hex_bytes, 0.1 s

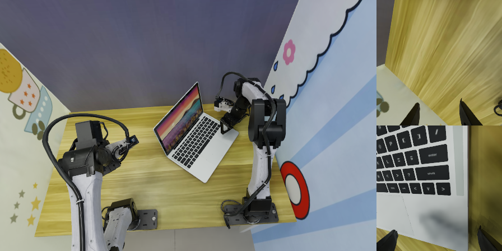R 172 828 511, -28 94 -20, 64 34 69, 89. L -287 656 294, -16 88 44, 50 46 -74, 45. Camera 867, -2 84 54, 100 2 0

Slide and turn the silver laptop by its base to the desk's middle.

8008008008087F17FC0997FF7FD7FC7FC8007ED827
